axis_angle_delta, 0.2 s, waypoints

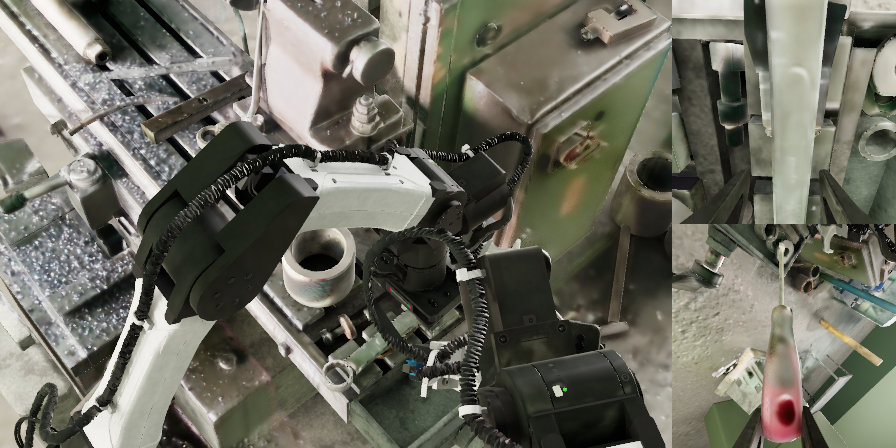R 254 -114 242, 63 -12 -77, 76 33 56, 26. L 375 70 15, 8 -4 -100, -31 -95 1, 51. Camera -111 -102 891, 50 30 -81, 51 -86 0

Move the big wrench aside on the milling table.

right position: 0.0 0.0 0.1; rotation: -0.45 -0.44 -0.78 0.7; gripper: 0.0
left position: 0.6 -0.5 0.6; rotation: -0.17 -0.96 -0.22 2.3; gripper: 5.0
